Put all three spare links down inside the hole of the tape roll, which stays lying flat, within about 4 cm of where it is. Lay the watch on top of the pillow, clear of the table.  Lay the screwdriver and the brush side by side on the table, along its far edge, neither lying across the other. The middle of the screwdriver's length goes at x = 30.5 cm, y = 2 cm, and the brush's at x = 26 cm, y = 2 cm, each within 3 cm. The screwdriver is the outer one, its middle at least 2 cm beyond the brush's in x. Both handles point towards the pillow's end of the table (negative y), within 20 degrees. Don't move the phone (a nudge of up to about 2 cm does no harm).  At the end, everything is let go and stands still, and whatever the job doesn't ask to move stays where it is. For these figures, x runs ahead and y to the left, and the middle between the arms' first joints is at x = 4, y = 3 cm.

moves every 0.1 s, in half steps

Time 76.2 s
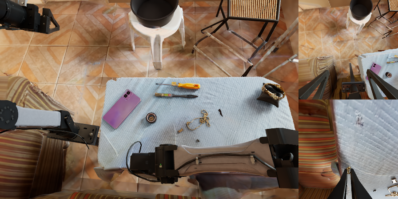C568 R499674253502600500505499600009 L403602357510588546598499481092

R482414549501494506492
R483430574504488507492
R483442595507486508492
R487450574507486505492
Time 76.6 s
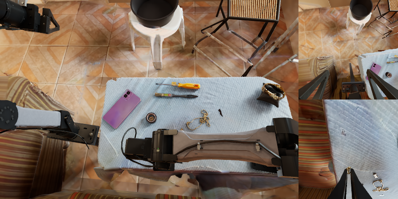C568 R495666263498600500501500600009 L403602357510588546598499481092

R483460570508482507492
R481472575509480508492
R476478590512478509492
R477476585510484510492
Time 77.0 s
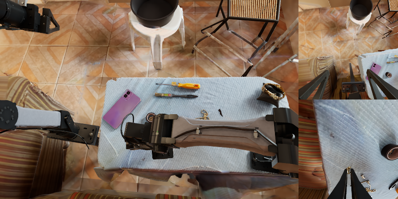C568 R493665272496600501492499600009 L403602357510588546598499481092

R466472589512482514492
R459472588513480518492
R453472594514478520492
R461474585513482518492
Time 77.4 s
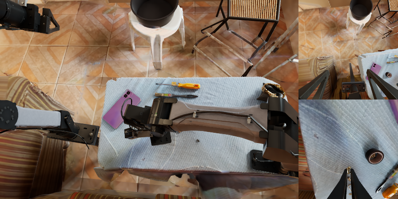C568 R491665281493600502485497599009 L403602357510588546598499481092

R463476577512484516492
R463478565512484516492
R465480559510486517492
R467480556509488516492
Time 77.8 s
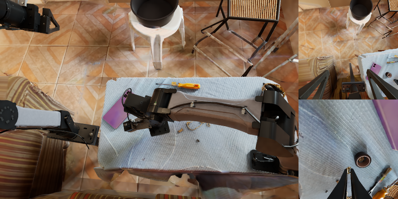C568 R488667290490599504477494597009 L403602357510588546598499481092

R471476549509492516492
R471478542507494512492
R473480534506496510492
R475484533505498509492
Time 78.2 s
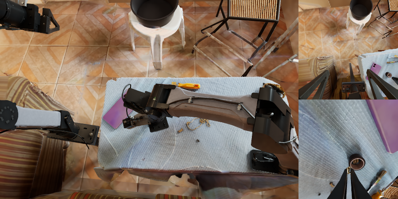C568 R487668293488599504474493596009 L403602357510588546598499481092

R480484530504500507492
R482484529503502505492
R483482526503502505492
R486480524
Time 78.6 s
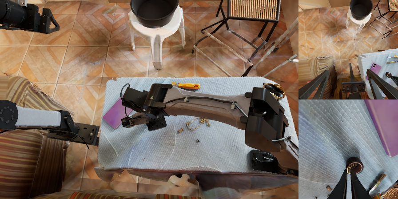C568 R485670295489599504474493596009 L403602357510588546598499481092

R491476521
R491476521
R491476521
R491476521
R491476521
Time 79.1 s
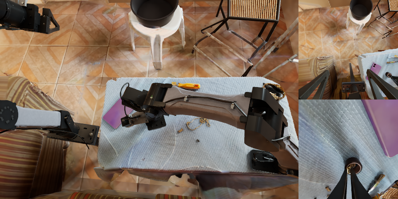C568 R485670295488599505474492596009 L403602357510588546598499481092

R496478516
R500486507
R502492499
R502494496
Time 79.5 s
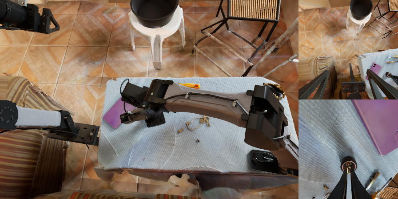C568 R484668298486599506475491596009 L403602357510588546598499481092

R501494497
R501494497
R499494498
R500494500
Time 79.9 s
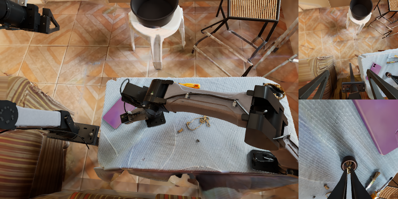C568 R484668298487599505475491596009 L403602357510588546598499481092

R498496501
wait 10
R499502503
R499506505499500498492
R500514504
R501520502498498497492
R503526501497500495506
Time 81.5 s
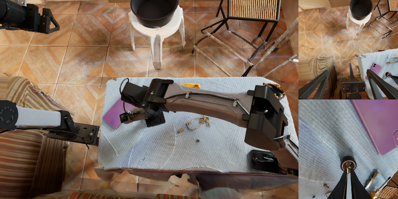C568 R484667298486599506474491596009 L403602357510588546598499481092

R504528500497500495500
R504528500497500495514
R504528500497500495505
R504528500497500495500
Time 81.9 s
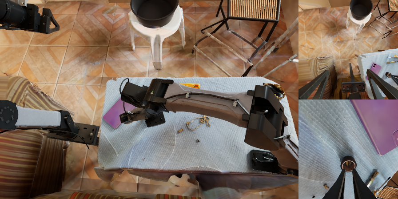C568 R484667298486599506474491596016 L403602357510588546598499481092

R504528500497500495500
R504528500497500495500
R503526501497500495500
R503520501
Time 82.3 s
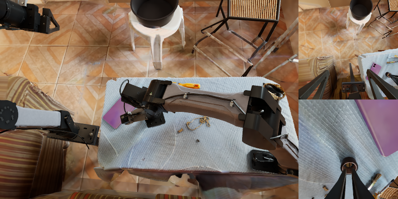C568 R484669298488599505474492596015 L403602357510588546598499481092

R499494503501500502500
R495468503502500508500
R492446502504500511500
R489424504506500518500
R507416496505500516500
R524410486506498515500
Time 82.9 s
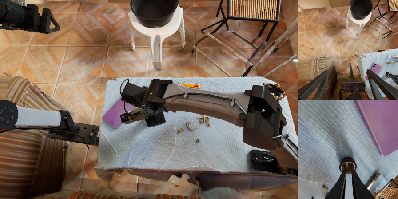C568 R485667298487599505474491596014 L403602357510588546598499481092

R551426473503494510500
R570450465502488503500
R567470464500486500500
R564482463500484500511
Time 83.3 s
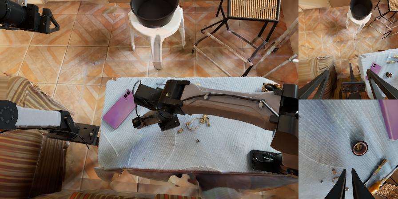C568 R498664293491600504470494595017 L403602357510588546598499481092

R556484465500484504511
R554484466500484504507
R533478474501488509500
R522482478501488509500
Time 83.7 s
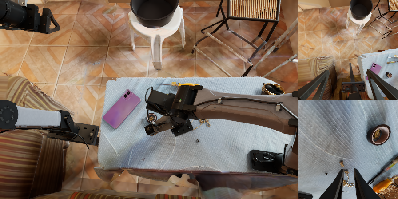C568 R507665289495600502464497593025 L403602357510588546598499481092

R517488481501486506500
R520490482500486504500
R517488481500488504500
R510482485501490506500
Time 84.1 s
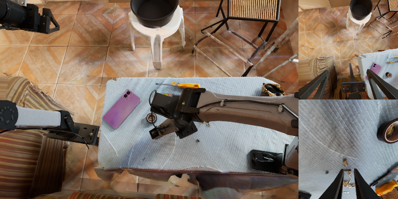C568 R511668287497600501459498591025 L403602357510588546598499481092

R502482487501490506500
R500486488500488504500
R504490486501486502500
R505492485501486502500
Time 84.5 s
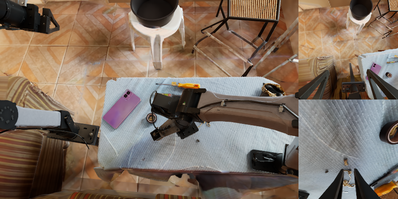C568 R512668287498600501455498589025 L403602357510588546598499481092

R506496487500482496500
R506500487498478492500
R506498487499482494500
R506498487499488494500
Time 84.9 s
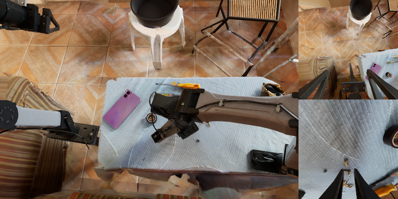C568 R512669287499600500449499586025 L403602357510588546598499481092

R506492487500492496500
R505492488500494496500
R506492487500496496500
R506492487500496496500
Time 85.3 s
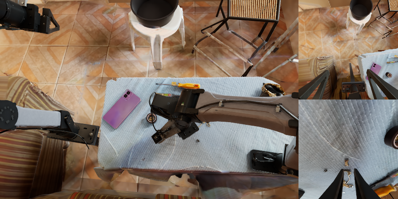C568 R512669286499600500448500585025 L403602357510588546598499481092

R503492489
R501492495
R502494499
hold
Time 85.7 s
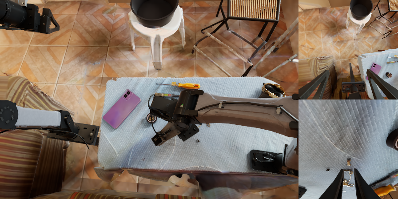C568 R512668285501600499446501584025 L403602357510588546598499481092

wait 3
R501510502500504500500
R501520502500508500500
R504528502500510500500
R504528502500510500500
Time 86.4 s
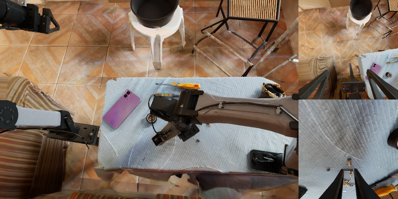C568 R513668285501600499447501585025 L403602357510588546598499481092

R501532502500508500500
R498532504501506502500
R498536504501506502500
R498538504
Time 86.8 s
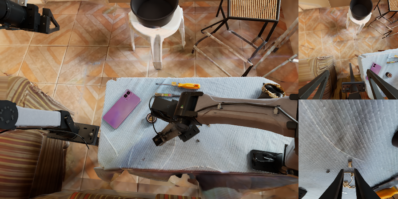C568 R513670285502600499448502585025 L403602357510588546598499481092

R498536504
R496532505
R498530504
R498526504
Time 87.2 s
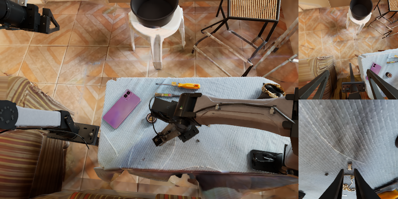C568 R513672285501600499448502585025 L403602357510588546598499481092

R499524503
R499524503
R499522503
R499518503
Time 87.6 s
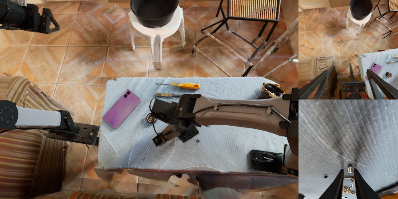C568 R513674285502600499449502586025 L403602357510588546598499481092

R498510504
R498504504
hold
hold
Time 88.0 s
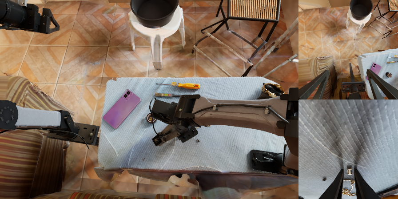C568 R513675285501600499450501586025 L403602357510588546598499481092

hold
R501500502500500500475
R501500502500500500475
R503500498499500498491
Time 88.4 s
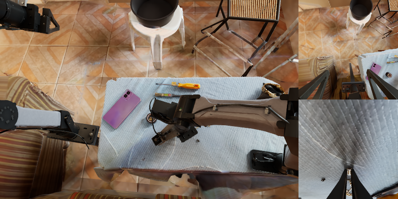C568 R512675285500600501450500586010 L403602357510588546598499481092

R505500497499500498491
R505500497499500498491
R505500497
R505500497
R505500497
R505500497
R505500497
R504500500
R504500500
R506500499
R505500497
R505494497
R503486498
R504472500
R504456500
R497434502
R482412508
R447412524503500510491
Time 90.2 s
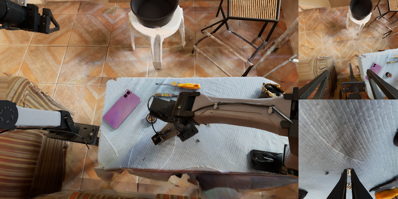C568 R511669286502600500450501587010 L403602357510588546598499481092

R430426531505500516491
R428450532505498513491
R427476533504498511491
R423486535505498513491
